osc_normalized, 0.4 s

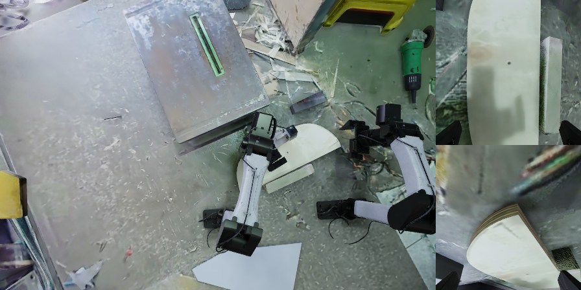R 266 -226 83, 3 36 -93, -99 14 2, 94. L 245 55 146, -6 -51 -86, -89 -37 28, 95. Camera 192 263 1072, 10 -1 -100, -7 -100 0

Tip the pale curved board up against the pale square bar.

[0.007, 0.026, -0.204, 0.001, -0.003, -0.008, -1.00, 0.003, 0.001, 0.002, -0.004, 0.001, 0.002, -1.00]
